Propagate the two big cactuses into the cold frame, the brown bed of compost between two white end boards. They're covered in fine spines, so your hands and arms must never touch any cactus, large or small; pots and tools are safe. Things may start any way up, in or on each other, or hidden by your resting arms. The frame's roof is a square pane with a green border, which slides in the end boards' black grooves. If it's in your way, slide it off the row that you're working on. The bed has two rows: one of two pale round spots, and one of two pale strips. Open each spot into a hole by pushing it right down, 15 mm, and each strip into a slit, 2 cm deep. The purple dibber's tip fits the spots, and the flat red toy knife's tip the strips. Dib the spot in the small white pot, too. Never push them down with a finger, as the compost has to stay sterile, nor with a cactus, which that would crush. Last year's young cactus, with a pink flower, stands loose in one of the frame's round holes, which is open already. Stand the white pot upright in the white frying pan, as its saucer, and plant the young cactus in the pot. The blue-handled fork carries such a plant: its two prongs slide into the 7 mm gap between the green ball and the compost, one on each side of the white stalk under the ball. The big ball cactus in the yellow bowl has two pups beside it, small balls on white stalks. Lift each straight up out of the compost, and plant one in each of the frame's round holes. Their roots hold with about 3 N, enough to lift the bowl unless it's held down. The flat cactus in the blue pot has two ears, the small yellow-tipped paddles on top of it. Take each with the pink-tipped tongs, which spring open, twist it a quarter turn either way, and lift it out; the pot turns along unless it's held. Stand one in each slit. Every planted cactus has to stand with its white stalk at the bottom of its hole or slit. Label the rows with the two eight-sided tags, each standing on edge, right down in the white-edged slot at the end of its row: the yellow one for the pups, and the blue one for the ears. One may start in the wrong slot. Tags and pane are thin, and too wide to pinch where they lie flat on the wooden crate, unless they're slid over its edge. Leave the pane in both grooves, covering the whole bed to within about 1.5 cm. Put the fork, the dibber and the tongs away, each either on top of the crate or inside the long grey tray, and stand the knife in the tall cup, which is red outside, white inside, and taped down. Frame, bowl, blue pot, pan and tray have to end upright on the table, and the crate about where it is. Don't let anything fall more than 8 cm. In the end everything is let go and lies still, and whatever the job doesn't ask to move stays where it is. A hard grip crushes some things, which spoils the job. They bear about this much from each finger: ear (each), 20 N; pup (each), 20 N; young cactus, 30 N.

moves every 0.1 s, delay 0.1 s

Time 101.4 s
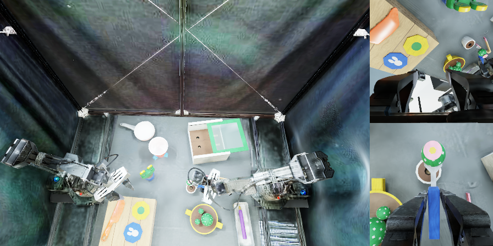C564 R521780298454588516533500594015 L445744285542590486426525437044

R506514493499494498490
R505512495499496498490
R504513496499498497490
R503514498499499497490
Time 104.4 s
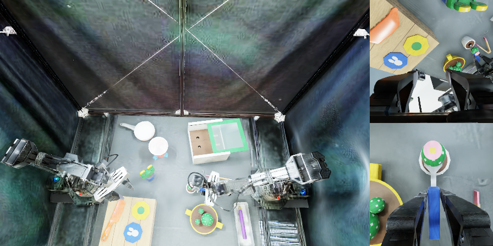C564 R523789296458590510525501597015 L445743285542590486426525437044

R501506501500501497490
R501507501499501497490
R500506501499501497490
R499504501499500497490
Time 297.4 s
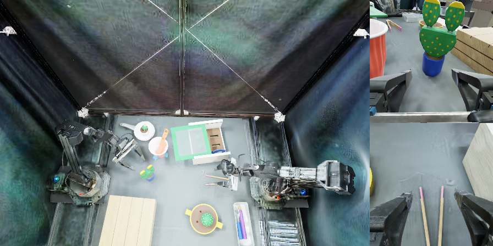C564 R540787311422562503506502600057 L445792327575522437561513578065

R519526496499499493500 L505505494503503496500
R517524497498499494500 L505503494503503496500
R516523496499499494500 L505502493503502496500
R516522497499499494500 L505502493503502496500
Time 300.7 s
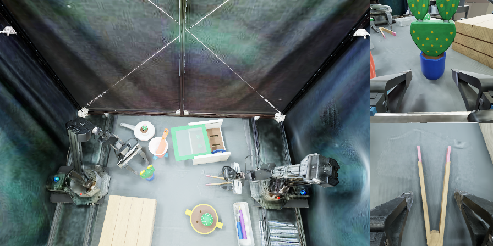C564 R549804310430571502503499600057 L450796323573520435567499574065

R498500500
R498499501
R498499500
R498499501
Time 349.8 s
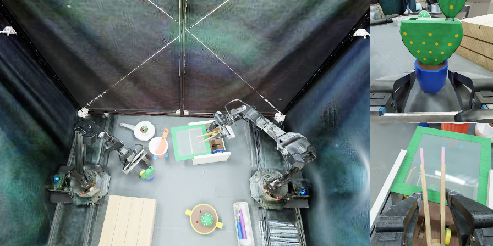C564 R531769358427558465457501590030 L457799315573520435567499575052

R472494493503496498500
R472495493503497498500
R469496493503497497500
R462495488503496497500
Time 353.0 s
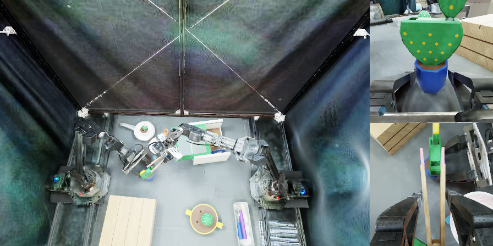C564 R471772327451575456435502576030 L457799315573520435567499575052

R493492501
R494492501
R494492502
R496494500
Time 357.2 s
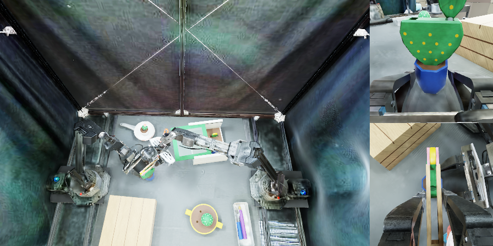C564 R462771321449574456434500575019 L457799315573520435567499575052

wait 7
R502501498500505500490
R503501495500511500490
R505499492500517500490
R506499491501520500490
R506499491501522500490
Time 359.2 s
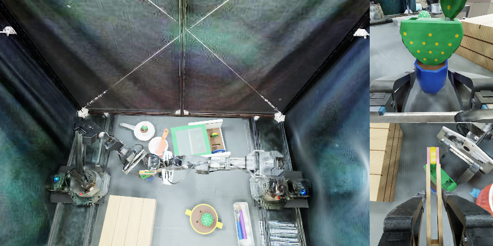C564 R465771312432574500503503600019 L457799315573520435567499575052

R501498489504520500490
R500499488504519500490
R497498489504519500490
R495497489504520500490
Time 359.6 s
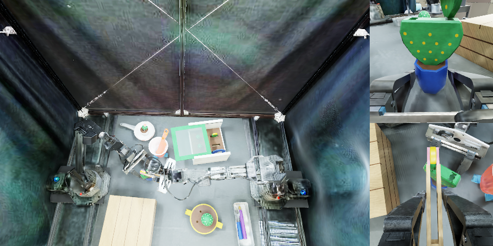C564 R465771308435574519531504595019 L457799315573520435567499575052

R494499488504520499490
R493499489504521499490
R493498490503521500490
R493499490503521500490
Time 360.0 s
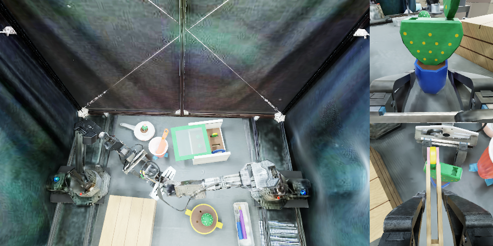C564 R464771305444574536556502583019 L457799315573520435567499575052

R492499490502521500490
R493499491502519500490
R494498492502516500490
R496498494502509500490
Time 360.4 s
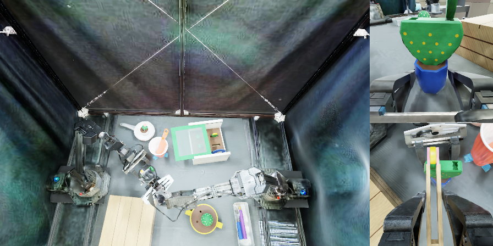C564 R461771302454574549573501568019 L457799315573520435567499574052

R498497496502503500490
R499495497
R499494497
R499490497
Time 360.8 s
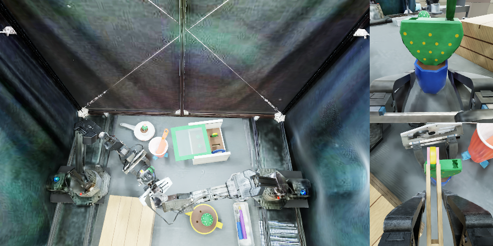C564 R461771302458574553579500562019 L457799315573520435567499574052

R499487497
R499481498
R498476497
R498472498
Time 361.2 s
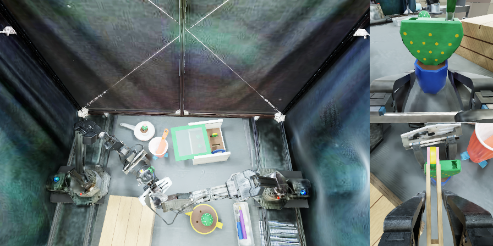C564 R461769301459575553579500562019 L457799315573520435567499575052

R499471498
R500478500
R499485502
R500489503
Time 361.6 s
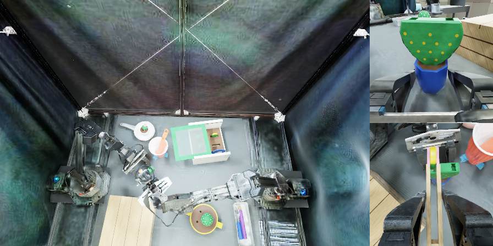C564 R461764300459575552578500562019 L457799315573520435567499575052

R499490503
R499490503
R499490503
R499491503
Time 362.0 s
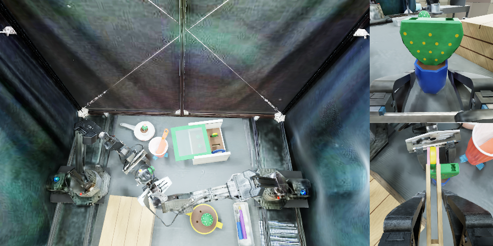C564 R460763300459574553578500562019 L457799315573520435567499575052

R500493502
R500494501
R500494500
R500495500
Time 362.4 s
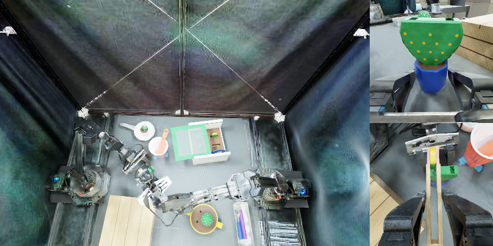C564 R460762301458574553578499562019 L457799315573520435567499575052

R500496501
hold
hold
hold
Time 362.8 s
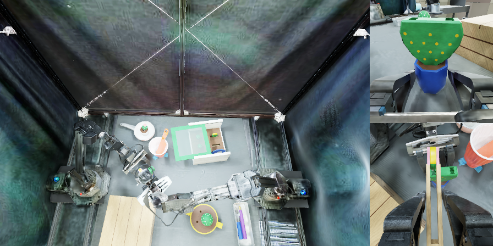C564 R460761301458573553578500562019 L457799315573520435567499575052

hold
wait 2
L500500500500500500515
L501499500500500500515
L501499500500500500510
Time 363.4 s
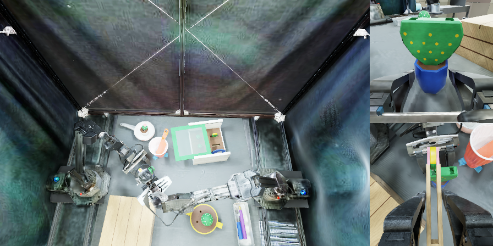C564 R460761301458573553578500562019 L457799315573520435567499575059

L500500499
hold
hold
R500502498
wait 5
R508490508499497498490 L494498506
R515481516497493497490 L488496512
R513483516498495498490 L489496511
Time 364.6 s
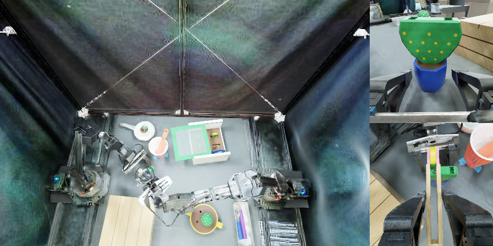C564 R462759300457574551576499565019 L456799316573520434567500574065

R517489525497495498490 L490496511
R524496529497492495490 L490496510
R529493532496490495490 L488495512
R522496527496494496490 L492496511
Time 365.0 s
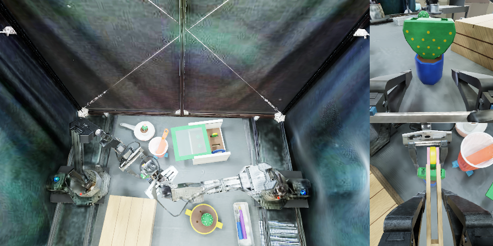C564 R468753307454577544569499573019 L452798319573520435567500574065

R523501525496494496490 L493497512
R527506524496491495490 L492497511
R531505528496490495490 L491496513
R523506524496494496490 L494496512
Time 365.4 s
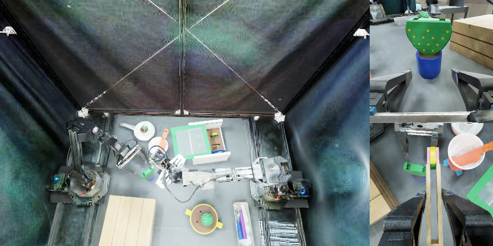C564 R477750315452580536559499580019 L448797322573520435567500574065

R524508524496495497490 L494494511503499501500
R529510522496492497490 L494492511505499503500
R533508525496491497490 L492490510506499505500
R525508522497495497490 L494493508505499504500
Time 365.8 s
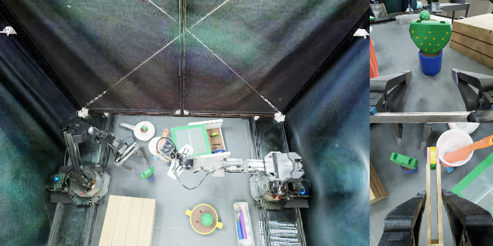C564 R486749322451582528550500586019 L446795325573524436566500575065

R526511521497495497490 L494490506506498505500
R529513520496493497490 L493486506507498508500
R534511523496492498490 L492483507509497509500
R525511522497496498490 L495488506507497506500
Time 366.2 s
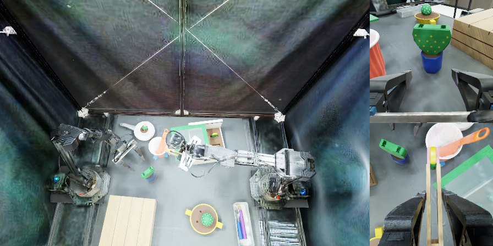C564 R496749329450584522541501591019 L444790327572534439565499576065

R525512518497496499490 L496487505507497506500
R529514516497493499490 L496484504507497508500
R534513521496493499490 L497481503509496509500
R526513519496497498490 L498487502506498506500
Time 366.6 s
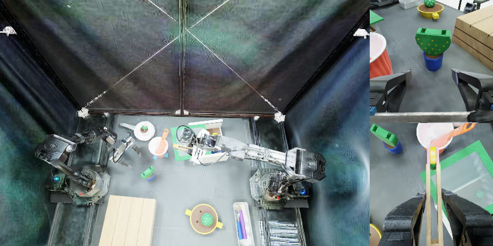C564 R504749334448583517533501594019 L442786328571544445562498578065

R526515517496497499490 L498487501507498505500
R530516514497494499490 L498485501508497507500
R536515519497494499490 L498481502510496508500
R527514517496497499490 L499487502507498505500
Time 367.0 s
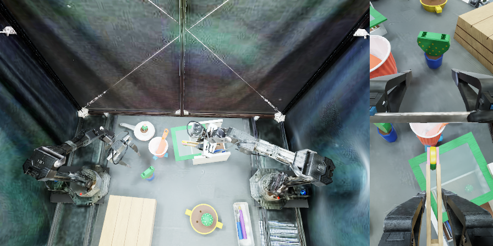C564 R517750341446583512523501597019 L441779329568557453559497581065

R527517514496497499490 L499486504508497505500
R530518513496495500490 L499483506508496506500
R535518516496495501490 L499479505510496507500
R527517513495498500490 L501483506508497504500
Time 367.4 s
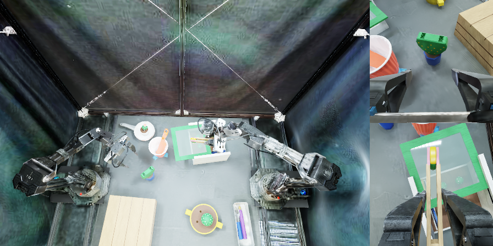C564 R527751347444582508515500599019 L439775328564566461556495583065

R527516513495498500490 L501482506509497504500
R530518512496495501490 L500481506510495505500
R536518516496495502490 L499478505511495505500
R526516513495498501490 L501482505509497503500
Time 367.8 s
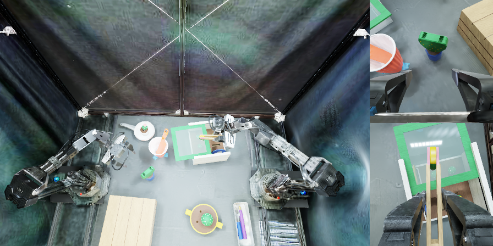C564 R536753351442581506508499600019 L437770328561573470552492585065

R525518510495498502490 L500482505509497503500
R528522508495495503490 L499478505510495504500
R535524512495495504490 L498475505512494504500
R526521510495498503490 L500480505509496503500
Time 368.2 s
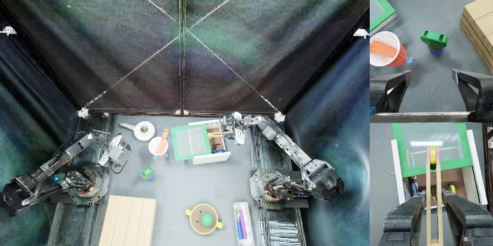C564 R549756356439579503499496600019 L435764327557580482548485586065

R521528504494498504490 L499480505509496503500
R518537501494494504490 L498477505510495503500
R523543502493494504490 L497474504512494503500
R516534502492498503490 L499480504509497502500
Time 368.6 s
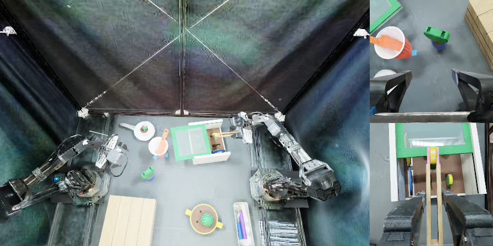C564 R557763359436577499491494599019 L432759327552585494544479588065

R508533501492499503490 L499480505509497501500
R501535499493498503490 L497479506509495501500
R501535500494499502490 L498478504509496501500
R501531501494501502490 L499481504508497501500
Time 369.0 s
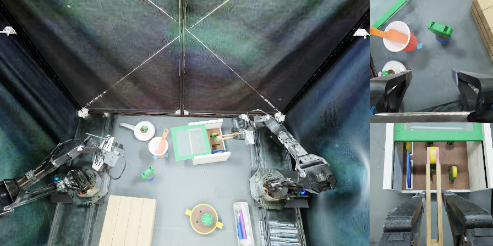C564 R560771360435575495486495599019 L429754327549587505540472587065

R501527500494501502490 L501482505507497500500
R501523499494501502490 L502485504505498500500
R501521498494502501490 L503486504504499499500
R501519497493502501490 L502486504504498499500
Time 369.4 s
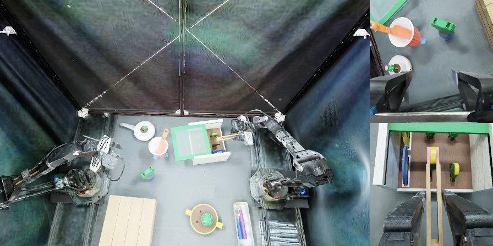C564 R561777361434575494483494598019 L427751327547587512538467586065

R501519497493502501490 L502485504504498499500
R501520497494502501490 L502485503505498499500
R501519497494503501490 L502484504505498499500
R501517497494503501490 L503487503504499499500
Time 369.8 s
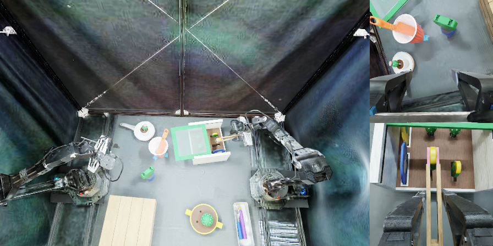C564 R560780361434575493483494598019 L425748327546587517536464586065

R501515497494503501490 L505489504
R501513496494502501490 L506491504
R501511496494502501490 L507491503
R501511496493502500490 L507492503
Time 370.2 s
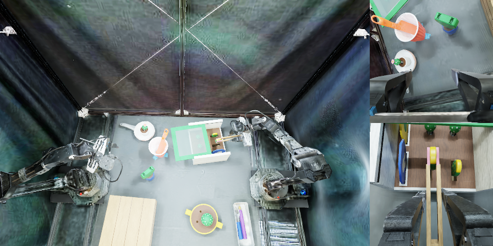C564 R560781361434575493483494598019 L424747327545587520536462585065

R501511496493503501490 L507492503
R501510496494502501490 L506495503
R501507497495502500490 L504498502
R500505498497501500490 L502499501
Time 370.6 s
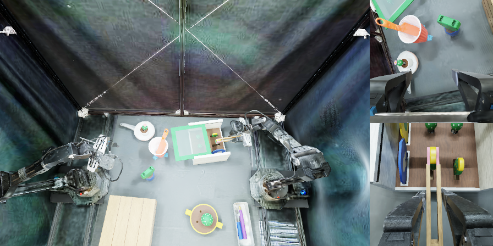C564 R561783361433574491484497599019 L426745328546586520535461585065

R500503498 L501499500
R500502498 L501500500
hold
hold
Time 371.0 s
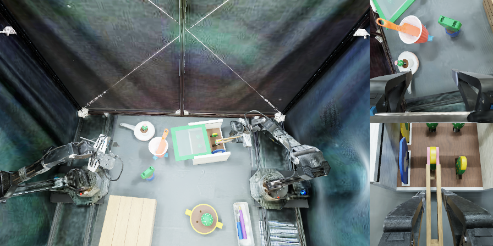C564 R561784360433574490485499599019 L426745328546586520535461585065

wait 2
R500502500
R500505501
R500507500
R501507501
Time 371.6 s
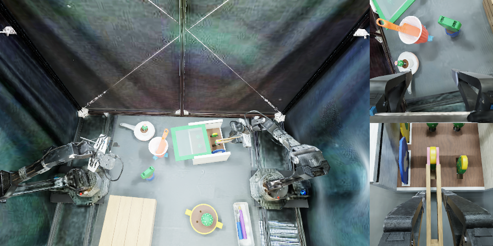C564 R561785360433574490485500599019 L426745328546586520535461585065

R500507501
R500507501
R500507501
R500507500
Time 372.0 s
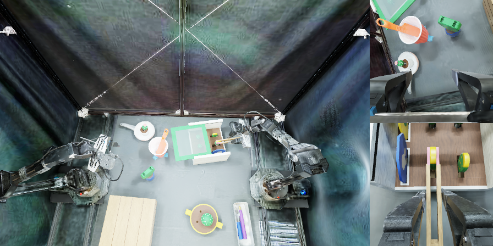C564 R561787360433574490486500599019 L426745328546586520535461585065

R500507500
R500508501
R500505501
R500502500
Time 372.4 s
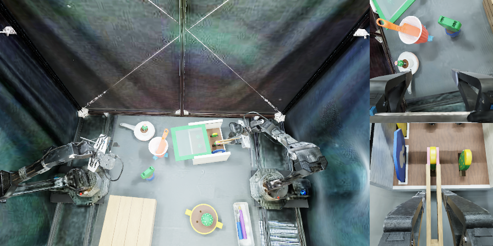C564 R561790360433574490486500599019 L426745328546586520535461585065

hold
hold
R501504500
R501507500
R500506500
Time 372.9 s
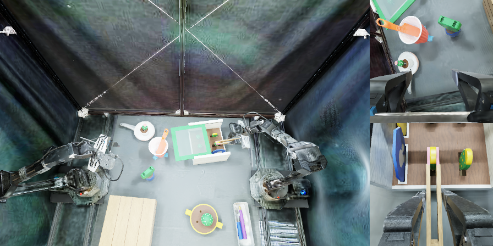C564 R561791360433574490485500599019 L426745328546586520535461585065

R500506500
R500508500
R500506500
R500503500
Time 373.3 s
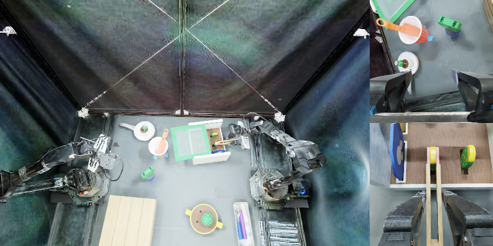C564 R561793360433574490485500599019 L426745328546586520535461585065

hold
R501502500
R500502499
R501502499
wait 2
R500501499500499500505
R500501499
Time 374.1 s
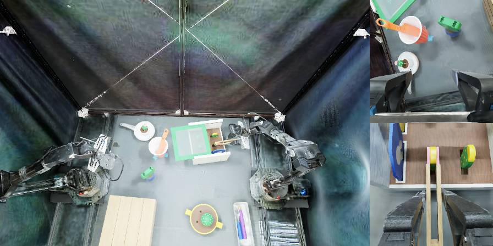C564 R561793360433574490485500599019 L426745328546586520535461585065

R500500500500500500508
hold
R500499500500500500514
hold
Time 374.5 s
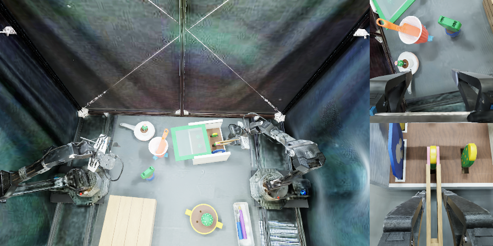C564 R561794360433574490485500599022 L426745328546586520535461585065

R499497501500500500496
R499498501500500500489
R499498500500501500495
R500497502
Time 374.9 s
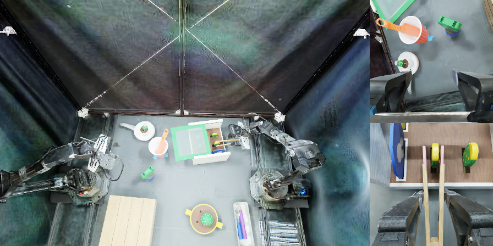C564 R561794360434574490485500599027 L426745328546586520535461585065

R500497501
R499498501
hold
hold
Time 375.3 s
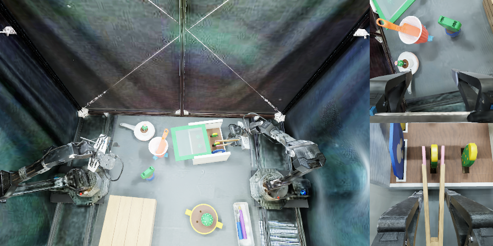C564 R561793360434574490485500599028 L426745328546586520535461585065

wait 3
L508503503498495500495
L516505505496491500495
R508498501 L527509507493486501488
R516496503 L533511509492483501491
R523494503 L536513509492481501487
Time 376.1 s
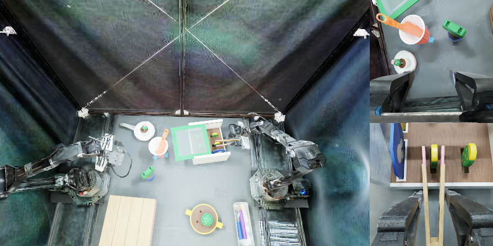C564 R562793360434574490485500599028 L433748330543588520523468592054

R526494505 L536512509493481500490
R516481502501499500493 L535511508494482500486
R506468501501499500493 L533510507494483499490
R499470499501498500494 L525506505497488499495
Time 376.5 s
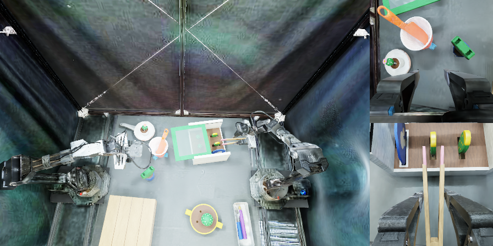C564 R569788361433574491487500599026 L446753332536591520499479598037

R491472495 L521505505498489499490
R482471491 L521504505497489499491
R475468489501498499500 L523505505497488498495
R481477492501498499507 L515502504499492498500
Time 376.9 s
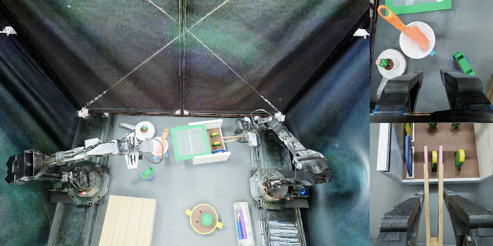C564 R565778359433574491487500599024 L454757334533592521484484597026

R481479490501498498500 L516502504499492498491
R479478488 L518503504498490498491
R473473484502498498500 L522505504497488498495
R480480489502498499500 L516502503499492499500
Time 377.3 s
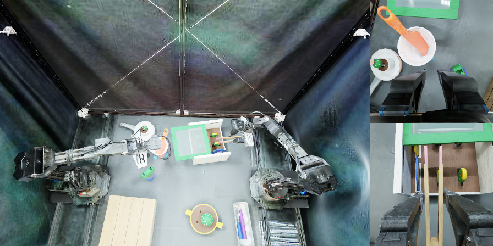C564 R558770355435575491487501599024 L460761335530593521471488595018

R481481489503498499500 L515501504499491499491
R479479487 L518502504498489498491
R474475482 L521504505498488498500
R480481487502498499500 L515500504499492498500
